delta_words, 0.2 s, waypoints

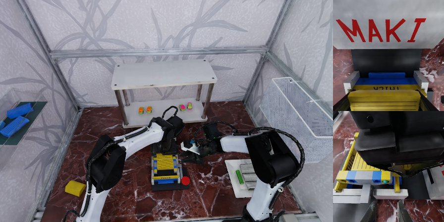R 81 759 418, -84 54 -5, -5 0 100, 25. L -12 750 440, -1 99 17, 100 0 6, 76. Camera 828, 0 72 70, 100 0 0

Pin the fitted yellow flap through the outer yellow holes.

R right 1 up 2 near 2 tipaway 0 open 1 L right 0 tipaway 0 close 11
